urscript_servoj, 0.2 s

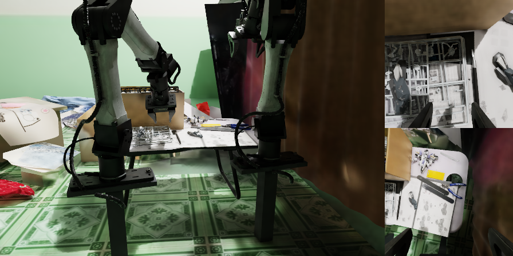R joints -14 78 98 -83 -7 -12, 281 -269 302, 49 1 -87, -1 -100 -1, 94. L joints -37 85 52 -30 -9 -24, 290 38 79, 46 -14 -88, -20 -98 5, 47. Camera -696 211 315, 93 -27 -26, -28 -96 -1
servoj([-0.2399, 1.3566, 1.7191, -1.4432, -0.1242, -0.2032]) # right
rq_move(0) # right
servoj([-0.6423, 1.4811, 0.9027, -0.5261, -0.1654, -0.4187]) # left
rq_move(129) # left

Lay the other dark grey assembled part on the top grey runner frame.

servoj([-0.7703, 1.6123, 1.0419, -0.5833, -0.3300, -0.7455]) # left
rq_move(124) # left
